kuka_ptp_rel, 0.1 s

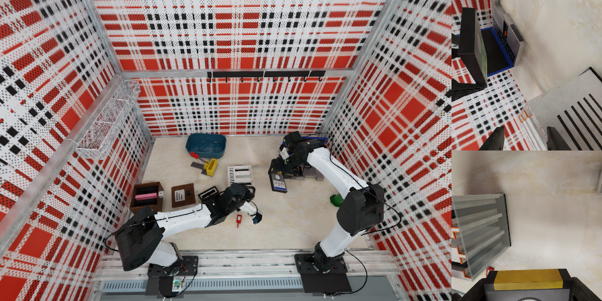R joints 16 97 87 -65 -15 20, 341 -159 166, 17 33 -93, 0 -94 -34, 70. L joints -56 80 42 9 -9 97, 251 -26 158, 60 -64 -48, -18 48 -86, 37. Camera -138 87 896, 65 -1 -76, -1 -100 0

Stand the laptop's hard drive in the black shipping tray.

R: GRIP(28.9)
L: PTP_REL {A1 -0.15, A2 2.05, A3 0.47, A4 1.90, A5 1.12, A6 0.48}
L: GRIP(36.9)
